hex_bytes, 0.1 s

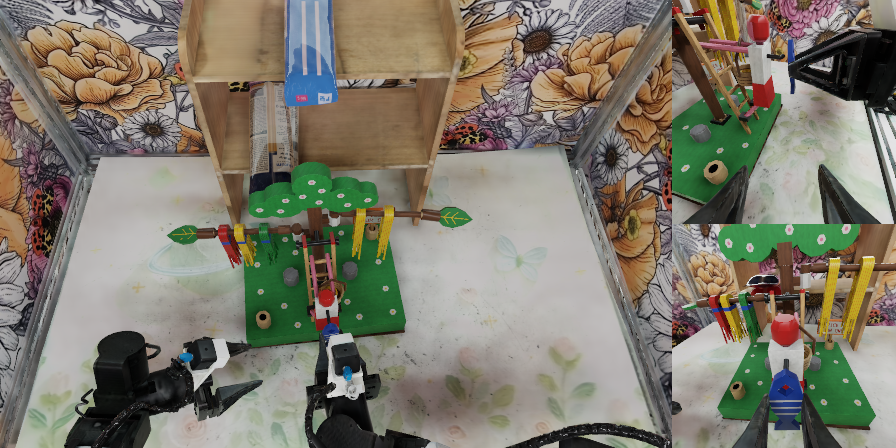R -1 738 252, -20 10 97, 98 5 19, 25. L -130 777 225, 90 24 35, 36 0 -93, 56. Camera 926, 1 85 53, 100 -1 0

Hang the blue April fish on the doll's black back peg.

7E87F58207E87F47FDC6B800800800800800800662
